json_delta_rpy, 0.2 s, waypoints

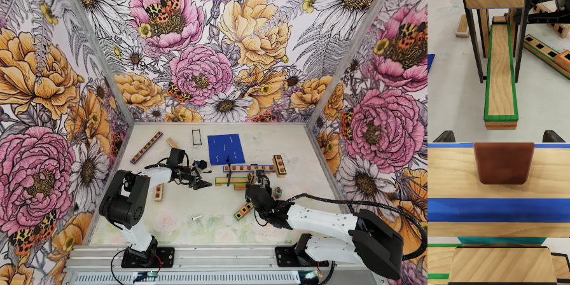R 271 -137 99, 87 3 -50, 3 -100 0, 55. L 301 65 99, 3 -91 -41, -100 -2 -1, 64. Camera -124 54 866, 64 -1 -77, -1 -100 1

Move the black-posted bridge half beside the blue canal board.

{"right": {"position": {"x": -1.3, "y": 1.4, "z": -4.8}, "rotation": {"roll": -0.4, "pitch": 0.9, "yaw": 0.9}}, "left": {"grip": 0.70}}
